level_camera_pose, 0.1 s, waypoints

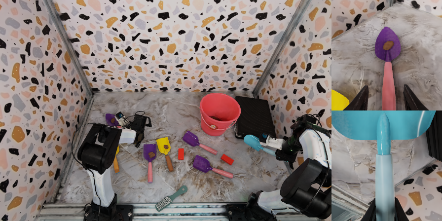R 527 737 350, 10 99 9, 59 -13 80, 23. L -243 811 553, -61 53 59, 70 1 71, 47. Camera 871, 0 76 65, 100 0 0
R632684338510599509559487580023 L439703388439553559570501571047

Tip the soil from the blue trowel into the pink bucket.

R632699328504600508573492568000 L439703388440553559570501571046
